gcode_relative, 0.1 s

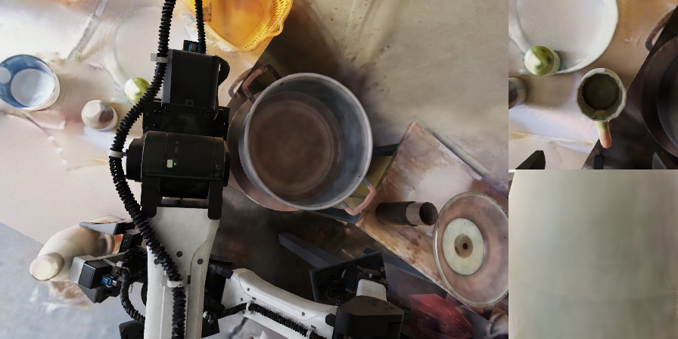R 242 334 155, 41 89 -20, 91 -42 -1, 82. L 430 121 217, 36 -8 -93, -25 -97 -1, 74. Camera 331 145 714, -1 -24 -97, -18 -96 24

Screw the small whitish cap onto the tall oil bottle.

T1 G91 G1 X1.1 Y-0.4 Z-0.5 A0.0 B0.0 C0.0 S41.4
T2 G91 G1 X-0.2 Y-0.4 Z-0.5 A0.0 B0.2 C0.1 S75.6
